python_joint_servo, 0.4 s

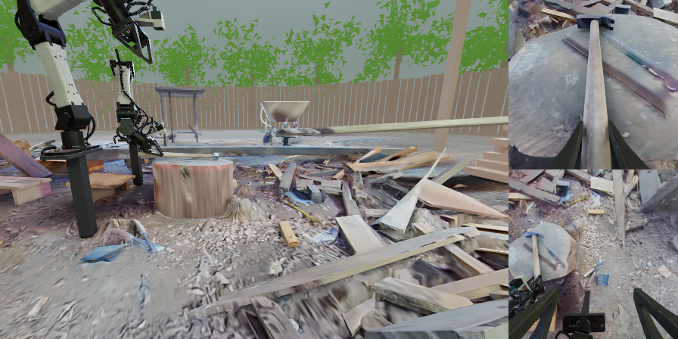R joints -14 77 99 -83 -5 -12, 278 -323 588, 48 -2 -88, -2 -100 2, 94. L joints -73 122 51 -12 -49 -77, 216 1 232, 75 14 -65, 15 -99 -4, 29. Camera 523 -1158 404, 12 97 -22, 99 -12 0
right.servo_j([-0.237, 1.349, 1.721, -1.453, -0.089, -0.204])
right.gripper.move(0.094)
left.servo_j([-1.273, 2.121, 0.891, -0.206, -0.854, -1.342])
left.gripper.move(0.029)

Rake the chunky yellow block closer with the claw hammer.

left.servo_j([-1.269, 2.130, 0.860, -0.121, -0.881, -1.329])
left.gripper.move(0.000)
